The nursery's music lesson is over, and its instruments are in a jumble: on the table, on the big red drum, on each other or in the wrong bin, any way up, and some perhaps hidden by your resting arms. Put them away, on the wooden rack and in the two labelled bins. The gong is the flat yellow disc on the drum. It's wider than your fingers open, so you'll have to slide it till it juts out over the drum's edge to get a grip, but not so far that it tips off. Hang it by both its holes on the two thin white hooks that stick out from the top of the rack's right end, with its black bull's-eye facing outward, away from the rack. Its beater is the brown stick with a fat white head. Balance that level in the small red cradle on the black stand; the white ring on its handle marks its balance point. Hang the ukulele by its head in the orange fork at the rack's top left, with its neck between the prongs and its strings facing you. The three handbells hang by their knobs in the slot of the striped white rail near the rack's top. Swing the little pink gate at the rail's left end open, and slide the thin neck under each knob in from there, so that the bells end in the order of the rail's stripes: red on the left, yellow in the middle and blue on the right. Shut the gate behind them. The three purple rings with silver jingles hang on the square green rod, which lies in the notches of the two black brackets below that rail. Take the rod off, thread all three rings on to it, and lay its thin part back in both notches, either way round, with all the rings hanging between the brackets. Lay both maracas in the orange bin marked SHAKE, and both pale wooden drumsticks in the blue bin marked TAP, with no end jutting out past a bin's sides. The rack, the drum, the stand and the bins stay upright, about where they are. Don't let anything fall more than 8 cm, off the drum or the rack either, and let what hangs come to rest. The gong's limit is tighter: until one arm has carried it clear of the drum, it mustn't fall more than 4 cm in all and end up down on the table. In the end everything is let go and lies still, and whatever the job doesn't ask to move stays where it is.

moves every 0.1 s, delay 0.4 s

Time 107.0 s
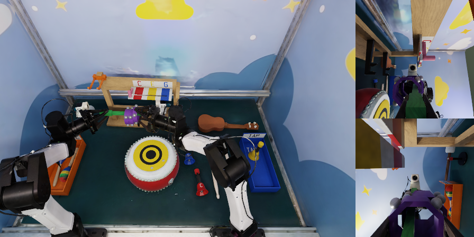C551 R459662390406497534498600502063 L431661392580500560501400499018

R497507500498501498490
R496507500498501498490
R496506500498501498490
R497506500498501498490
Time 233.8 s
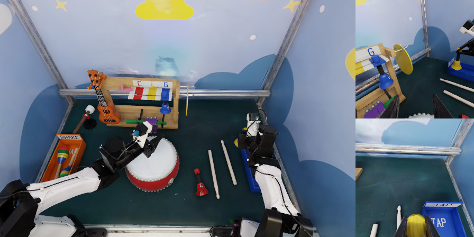C551 R576674378502545589600495501023 L487656365571501571570516430044

R453476496502485507490 L497501498
R453476495502485507490 L498500498
R453476494501486507490 L498498498
R453478494500486507490 L499497498
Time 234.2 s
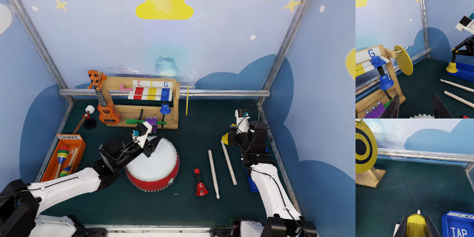C551 R562669379487544589599500515023 L487656365571500571570517430044

R454480494500486507490 L499496499
R454483495499486506490 L499496499
R454484494499486506490 L499496499
R454483493499486505490 L499497499
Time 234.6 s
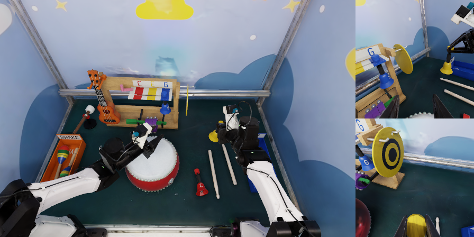C551 R547663379471541586595504530023 L486657365571500570569517430044

R455481493499487505490
R455480493500487505490
R455481492500488505490
R455482491499488505490
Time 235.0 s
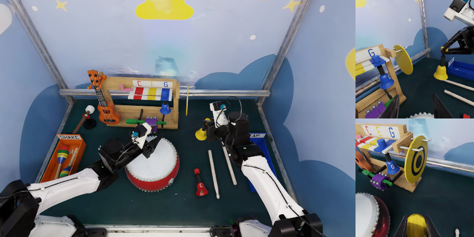C551 R531658378456540580589509545023 L486656364571500570569518430044

R457482492499488505490
R471485494500492504490
R475487494500493504490
R477488494500494504490
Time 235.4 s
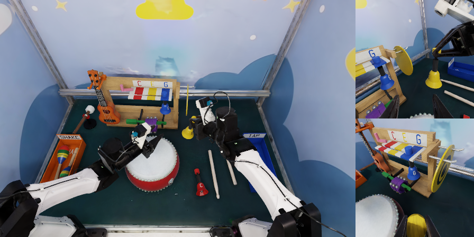C551 R516654376444539573582512556023 L486656364571499570569518430044

R474486494500493504490
R477486495501494503490
R481487495501495503490
R488489496500496503490
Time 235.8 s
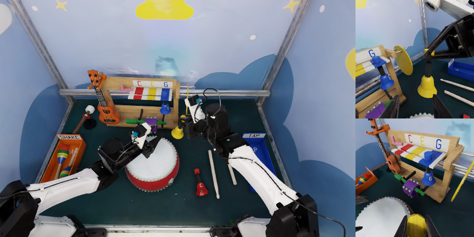C551 R506651375437538568576514563023 L486656364571499570569518430044

R490491497500497503490
R490491497500497503490
R488491496500496502490
R488490496501496502490
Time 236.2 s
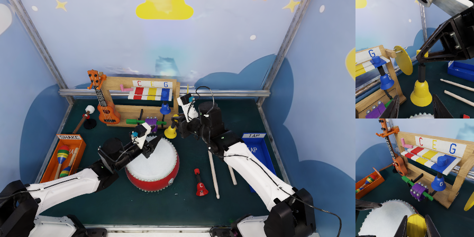C551 R500649374433537564573514567023 L486656364571499570569518430044

R488489496501496502490
R490490495501497502490
R492492496501497502490
R495493497500498502490
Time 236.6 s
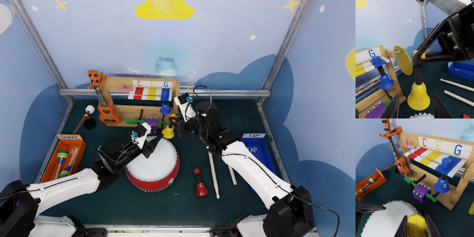C551 R497649374432537563571515568023 L486656364571499570569518430044

R497493498
R497493498
R497493497
R498494497
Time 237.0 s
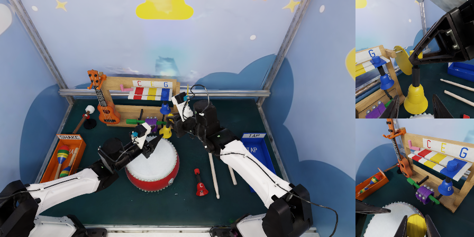C551 R495648373430536562570515570023 L486656364571499570569518430044

R498496497
R499497498
R500497499
R500498499
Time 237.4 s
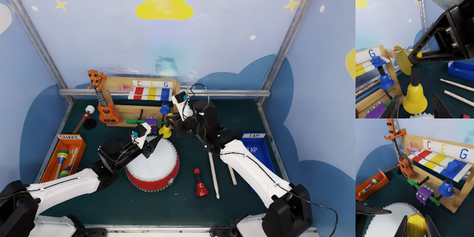C551 R495647373430536562570515570023 L486656364571499570569518430044

hold
hold
hold
L506500507
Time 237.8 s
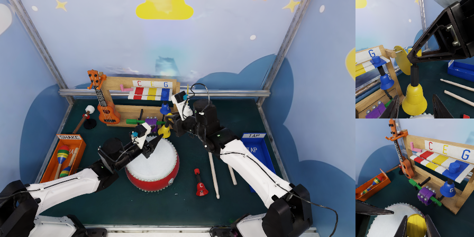C551 R494646373429535561569516571023 L486656364571499570569518430044

L512500513500501500500
L517500518
L518494520
L515487516502501498500
L514485513503502497500
L512486510503502497500
L512490509502502498500
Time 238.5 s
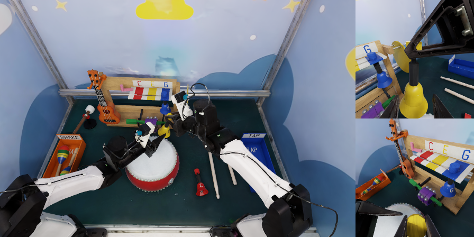C551 R494646373429535561569516571023 L488659367571503570569517429044

L510492507
L510490507
L511490507
L513491507
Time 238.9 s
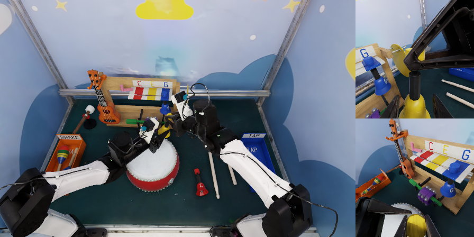C551 R494646373429535561569516571023 L492658371572502570568517429044

L512491506
L509492504
L507491503
L507491502
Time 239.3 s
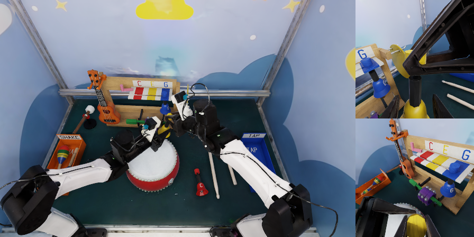C551 R494646373429535561569516571023 L493658372572502570568517429044

L507491502
L507491502
L505492502
L503495501
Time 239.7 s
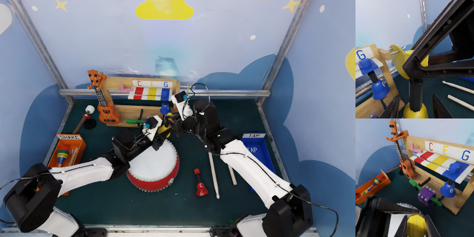C551 R494646373429535561569516571023 L494658373572502570568517429044

L502498499
hold
hold
hold
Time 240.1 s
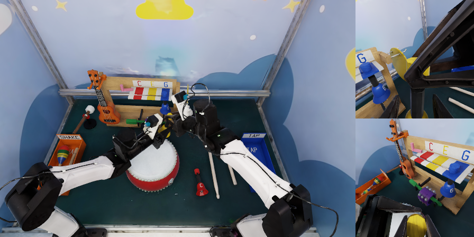C551 R494646373429535561569516571023 L495657374572501570568517429044

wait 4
L500501500500500500460
L500501500500500500460
L500501500500500500476
L499501500500500500486
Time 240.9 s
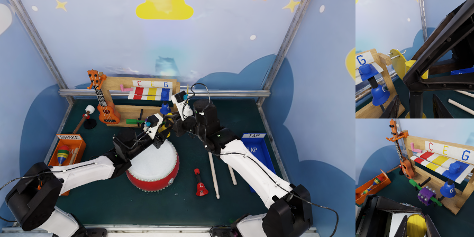C551 R494646373429535561569516571023 L495656374572500569568518429045

L499501501500500500486
L499501501500500500486
hold
hold
